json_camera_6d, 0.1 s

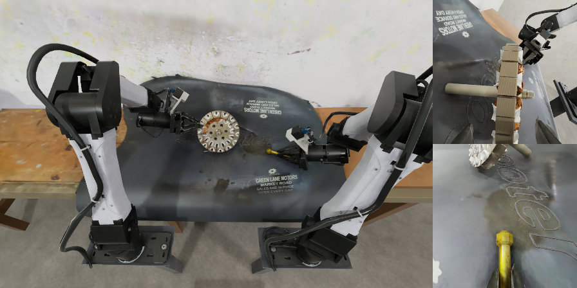R 232 35 656, -82 4 57, 37 -73 58, 10. L -68 -70 645, 98 11 15, 12 30 -95, 55. Camera 553, -1 -62 -78
{"right": {"position": [0.232, 0.035, 0.656], "rotation": [-0.438, -0.687, -0.580, 0.370, -0.726, 0.580], "gripper": 0.010}, "left": {"position": [-0.068, -0.070, 0.645], "rotation": [0.148, -0.949, -0.278, 0.116, 0.296, -0.948], "gripper": 0.055}}

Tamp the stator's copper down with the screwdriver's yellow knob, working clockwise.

{"right": {"position": [0.227, 0.026, 0.642], "rotation": [-0.442, -0.693, -0.569, 0.375, -0.720, 0.584], "gripper": 0.000}, "left": {"position": [-0.068, -0.070, 0.645], "rotation": [0.148, -0.949, -0.277, 0.116, 0.295, -0.949], "gripper": 0.013}}
